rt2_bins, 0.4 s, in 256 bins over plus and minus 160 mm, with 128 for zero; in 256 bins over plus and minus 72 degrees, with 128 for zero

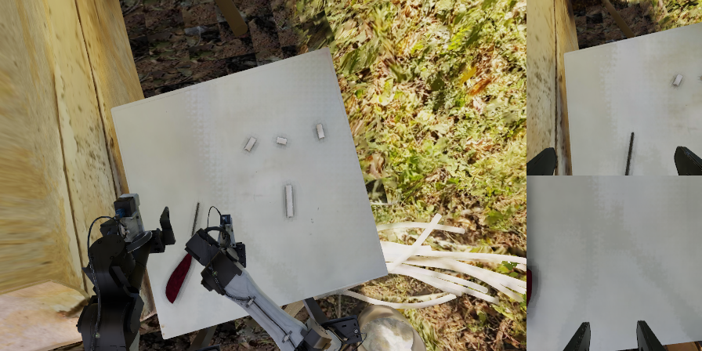R 332 23 140, 7 1 -100, -13 -99 -2, 37. L 471 165 375, 75 -6 -66, -13 -99 -6, 92. Camera 396 -93 1056, 15 -3 -99, -20 -98 0

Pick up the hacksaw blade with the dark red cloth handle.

0 134 204 94 133 115 115 154 154 126 147 123 113 124 0
